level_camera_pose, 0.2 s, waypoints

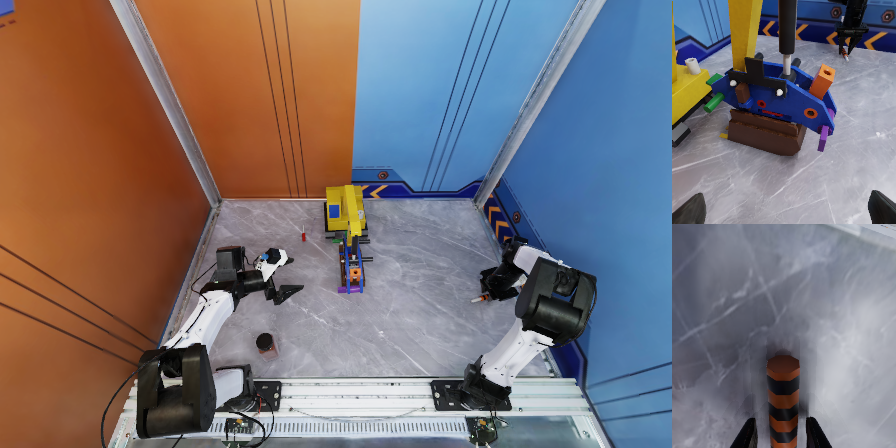R 508 855 417, 3 100 2, 28 1 -96, 29. L -121 697 406, 88 29 36, 38 0 -93, 95. Camera 874, 0 76 65, 100 0 0
R627714354503600502528501404029 L470674351588529536538500407095

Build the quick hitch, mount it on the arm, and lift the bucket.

R627715354502600501529501404030 L470674351588530536537501407095
